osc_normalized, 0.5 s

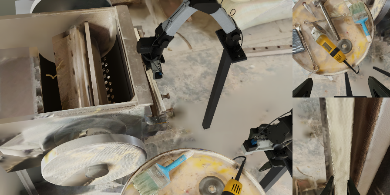R 422 -332 -52, 25 -3 -97, 97 -1 25, 21. L 275 361 321, 49 3 -87, 1 -100 -3, 92. Camera 746 690 1433, -15 -50 -85, -96 29 0

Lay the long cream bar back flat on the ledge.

[0.006, -0.007, 0.006, -0.010, 0.000, 0.005, 1.00, 0.000, 0.000, 0.000, 0.000, 0.000, 0.000, -1.00]
